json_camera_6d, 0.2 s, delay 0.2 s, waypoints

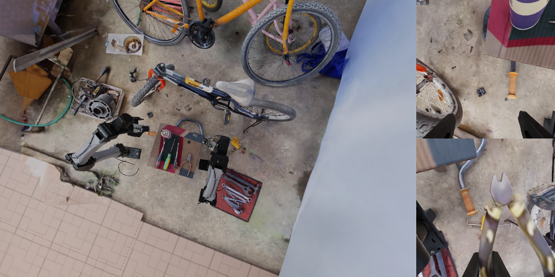R 66 44 1095, 1 -26 96, 50 -83 -23, 15. L -408 -80 1077, 40 -18 90, -3 98 21, 72. Camera 1445, 1 -8 -100
{"right": {"position": [0.066, 0.044, 1.095], "rotation": [-0.866, -0.484, -0.123, 0.499, -0.835, -0.233], "gripper": 0.015}, "left": {"position": [-0.408, -0.080, 1.077], "rotation": [0.915, 0.115, -0.387, -0.032, 0.976, 0.214], "gripper": 0.072}}

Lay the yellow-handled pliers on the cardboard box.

{"right": {"position": [-0.006, 0.037, 1.079], "rotation": [-0.970, 0.110, -0.217, -0.047, -0.960, -0.275], "gripper": 0.000}, "left": {"position": [-0.409, -0.080, 1.078], "rotation": [0.914, 0.112, -0.389, -0.032, 0.978, 0.207], "gripper": 0.073}}
